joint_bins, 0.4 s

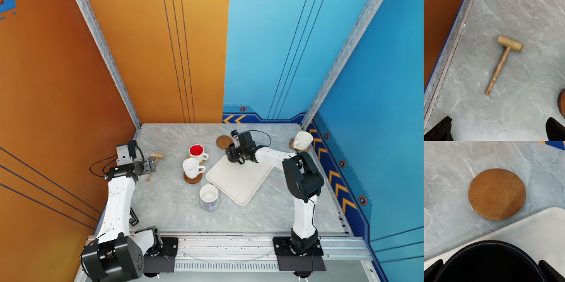R joints 27 117 77 -6 0 1, 477 -67 75, 62 30 -72, 44 -90 0, 92. L joints 15 63 55 -43 0 0, 294 380 198, 60 16 -78, 25 -97 0, 92. Camera -129 57 883, 64 0 -77, 0 -100 0

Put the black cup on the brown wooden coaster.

128 128 128 128 128 128 244 128 128 128 128 128 128 254
